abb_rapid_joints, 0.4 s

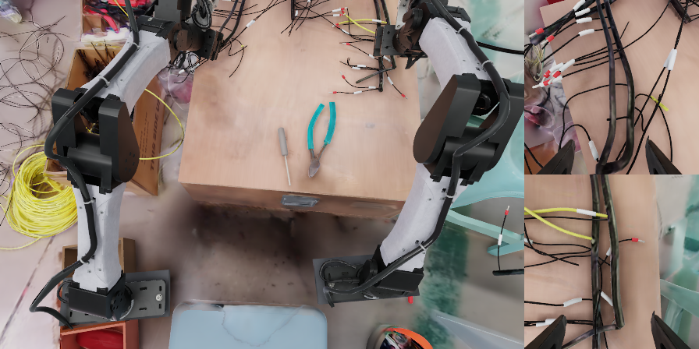R joints -12 132 110 -38 7 -7, 550 -406 74, 46 -20 -86, -16 -98 14, 75. L joints -17 144 123 -28 10 10, 606 56 65, 57 -35 -75, -52 -86 0, 63. Camera 51 -15 731, 28 -5 -96, -7 -100 3
T_ROB_R: MoveAbsJ [-12.3,132.3,109.7,-38.1,6.6,-6.6], vmax, fine, tool0;
T_ROB_R: g_MoveTo 75.5;
T_ROB_L: MoveAbsJ [-17.3,144.3,123.0,-28.0,10.1,10.3], vmax, fine, tool0;
T_ROB_L: g_MoveTo 62.7;

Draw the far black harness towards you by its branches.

T_ROB_R: MoveAbsJ [-12.9,135.1,112.5,-38.9,3.0,-8.1], vmax, fine, tool0;
T_ROB_R: g_MoveTo 75.9;
T_ROB_L: MoveAbsJ [-17.7,145.6,125.0,-28.8,10.7,11.1], vmax, fine, tool0;
T_ROB_L: g_MoveTo 61.7;
